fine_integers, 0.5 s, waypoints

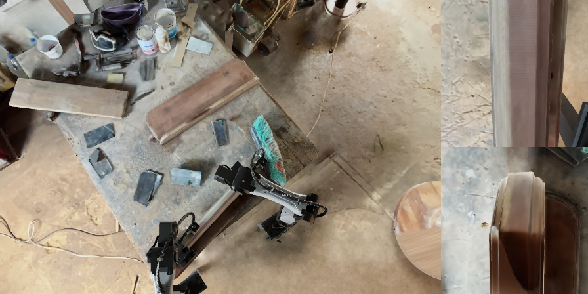R 236 -209 222, 18 -31 -93, -97 -20 -12, 92. L 164 147 223, 3 -19 -98, -98 -21 1, 93. Camera 98 10 1415, 24 -17 -96, -57 -82 0
23575,-20880,22242,22795,-19068,5192,9231,16373,14718,22337,23370,-18923,2168,9320

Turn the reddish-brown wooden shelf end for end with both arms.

23949,-20798,18284,22388,-17954,4431,8660,16103,14670,18300,23467,-18805,2120,8634
